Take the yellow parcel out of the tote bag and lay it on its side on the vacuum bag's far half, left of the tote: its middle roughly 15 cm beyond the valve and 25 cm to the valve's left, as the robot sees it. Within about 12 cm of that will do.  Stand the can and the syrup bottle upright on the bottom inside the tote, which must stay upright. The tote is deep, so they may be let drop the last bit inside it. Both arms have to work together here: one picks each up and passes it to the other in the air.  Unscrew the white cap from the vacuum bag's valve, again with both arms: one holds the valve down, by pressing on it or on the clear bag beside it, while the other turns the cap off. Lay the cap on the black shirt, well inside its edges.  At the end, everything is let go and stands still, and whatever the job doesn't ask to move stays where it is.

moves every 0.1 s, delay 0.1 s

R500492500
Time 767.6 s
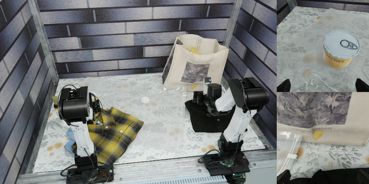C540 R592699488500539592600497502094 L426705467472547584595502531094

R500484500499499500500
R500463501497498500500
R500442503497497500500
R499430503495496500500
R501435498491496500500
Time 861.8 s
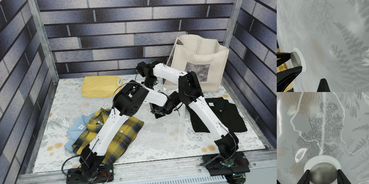C540 R508716492485598511473485595039 L518719476464563569529578444000

R505485498513429487500 L501519495494501499500
R509467494509454491500 L501519495494501499500
R508469495507474494500 L501519495494501499500
R507469497505486497500 L501519495494501499500
R506472499505493498500 L501519495494501499500
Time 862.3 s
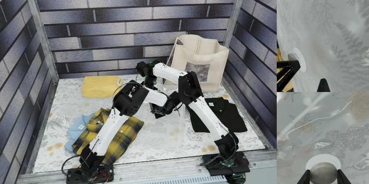C540 R509715490487599511418483554039 L518719476464563569529578444000

R505474501505496499500 L501519495494501499500
R504474502505498500500 L501519495494501499500
R503474503506499500500 L501519495494501499500
R503474503506499500500 L501519495494501499500
R503474503506499500500 L501519495494501499500
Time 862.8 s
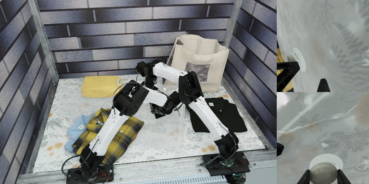C540 R509714489488599510415485551039 L518719476464563569529578444000

R502474503506499501500 L501519495494501499500
R502474503505499501500 L501519495494501499500
R502474503505499501500 L501519495494501499500
R502475503505499501500 L501519495494501499500
R502476503505499501500 L501519495494501499500
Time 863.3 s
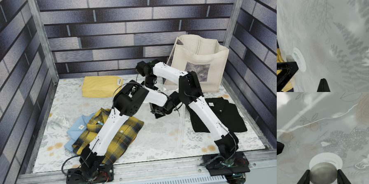C540 R509714489488599510415485551039 L518719476464563569529578444000

R502477503505499501500 L501519495494501499500
R502477503505499501500 L501519495494501499500
R502477502505499501500 L501519495494501499500
R503477502505499501500 L501519495494501499500
R502477502505499500500 L501519495494501499500
R502477502505499500500 L501519494494501499500
R502477503505499501500 L501519495494501499500
R503477503505500501500 L501519495494501499500
R503477503505500500500 L501519495494501499500
R503478503505500500500 L501519495494501499500
R503478503505500500500 L501519495494501499500
R502478503505500501500 L501519495494501499500
R507471501505501501490 L502510491494501499500
R511465500505502500490 L504501488494501499500
R520463496504506500490 L506490479494501499500
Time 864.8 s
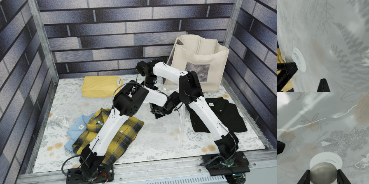C540 R510713489488599510415485551039 L518719476464563569529578444000

R528463495504510500490 L509479470494501499500
R533468493503513500490 L510471466495502498500
R535472497503517501490 L506464462496501497514
R537477500504520501490 L501457462499500496514
R537481499503521501490 L496455464501498497510
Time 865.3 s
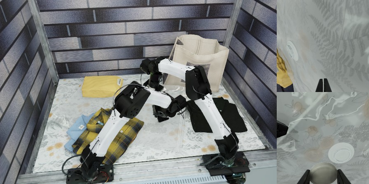C540 R518707483490599509420487559039 L522717465465567565526574438008

R537482498503521501490 L485455469501498497522
R536481497504521501490 L475457475501498497522
R536481497504521501490 L466457479501498498511
R536482497504521501490 L465455484502498497522
R535483497504521501490 L465456487502499497522
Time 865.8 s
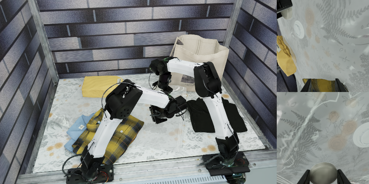C540 R531705480493599508435490576039 L516705453465568565526574438040

R536484496503521500490 L462458488502499498511
R528485498504516500490 L470467493
R533485496503519500490 L470468493
R540486492502522500490 L468468491
R537486493502519500490 L470472492
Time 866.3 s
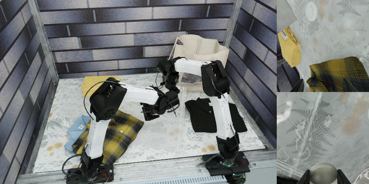C540 R541704477495600507452491588039 L505695448466567565529574439056

R539485493503521500490 L479474495
R540486491502522500490 L487481498
R535489490502519499490 L491488499
R538488490501521499490 L491489499
R541489488501522499490 L492488500
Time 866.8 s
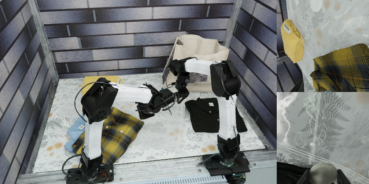C540 R554703474497600506474494596039 L500691446465567565528574439056

R537490489501519499490 L493488500
R540491487501520499490 L493488500
R541492486501520499490 L493488500
R539494485500519499490 L493488500
R542494485501519499490 L493488500
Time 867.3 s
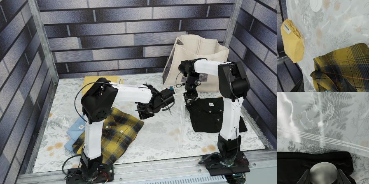C540 R568702470499600503497496600039 L500691446465567565528574439056

R542495484500520499490 L494489500
R540496483500518499490 L496493500
R541497484500519499490 L498498500
R542499481500519499490
R539499482500518499490
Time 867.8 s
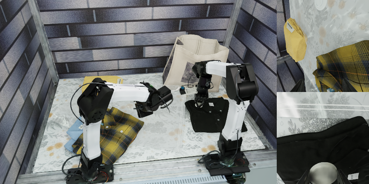C540 R583703465500600501520499598039 L498687446466567566529574439056

R538505483500517500490
R537510484501515500490
R535514484500514500490
R528516487501511499490
R522517492503508499490
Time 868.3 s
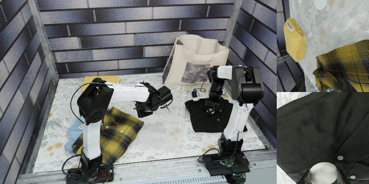C540 R598708459500600496541503591039 L498687446466567566529574439056

R513517495503505499490
R509516498504503499490
R505512501504501499490
R504511499
R504507498501501500518
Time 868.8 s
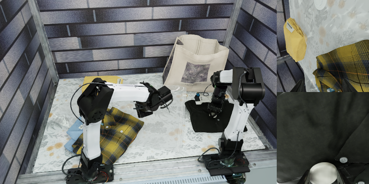C540 R601714458500600499545501589039 L498687446466567566529574439056

R504505496500501500518
R504503495500501500513
R504502495
R503502494
R503502494
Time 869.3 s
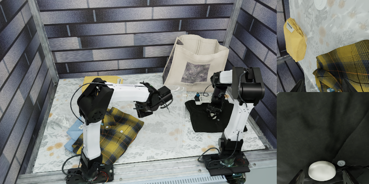C540 R601715459500600500545500589055 L498687446466567566529574439056

R503495493
R503487492
R504472490
R504459491
R504457493
R504459491
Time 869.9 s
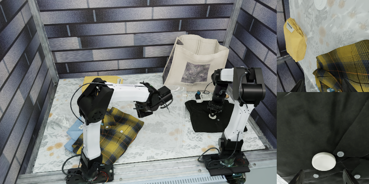C540 R601709459500600499545501589055 L498687446466567566529574439056

R503467486
R503471486
R504473487
R504475489
R504480490
